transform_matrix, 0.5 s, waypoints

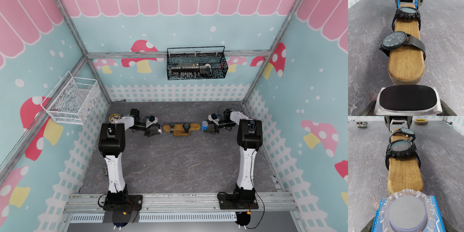R 439 -179 69, 2 95 -31, 100 -2 1, 65. L 421 138 72, 5 -92 -39, -100 -7 2, 64. Camera -112 34 888, 62 0 -78, -1 -100 0
right matrix: 0.000 1.000 0.024 0.439 0.311 -0.023 0.950 -0.179 0.950 0.007 -0.311 0.069; gripper: 0.065
left matrix: 0.043 -0.998 0.053 0.421 -0.387 -0.065 -0.920 0.138 0.921 0.019 -0.389 0.072; gripper: 0.064

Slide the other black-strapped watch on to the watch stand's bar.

right matrix: -0.006 1.000 0.026 0.440 0.324 -0.022 0.946 -0.177 0.946 0.014 -0.324 0.071; gripper: 0.053
left matrix: 0.039 -0.997 0.067 0.426 -0.388 -0.077 -0.918 0.137 0.921 0.010 -0.390 0.074; gripper: 0.051
